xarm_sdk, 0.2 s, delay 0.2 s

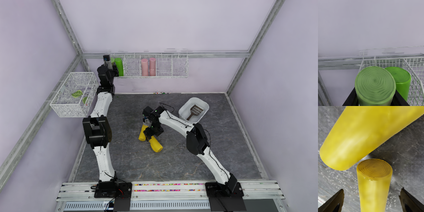R 301 101 49, -16 22 -96, 59 -76 -27, 75. L 654 362 383, 99 9 9, 10 -99 -8, 41. Camera -118 58 896, 63 -1 -78, -1 -100 0
right.set_servo_cartesian([301.5, 100.8, 49.5, -164.3, -0.7, 37.5])
right.set_gripper_position(697)
left.set_servo_cartesian([654.0, 361.9, 383.1, -42.7, -83.1, -132.0])
left.set_gripper_position(382)

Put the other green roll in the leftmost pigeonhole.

right.set_servo_cartesian([304.5, 106.0, 33.4, -165.2, 0.7, 37.6])
right.set_gripper_position(701)
left.set_servo_cartesian([666.0, 360.3, 367.3, -80.4, -84.4, -94.5])
left.set_gripper_position(0)
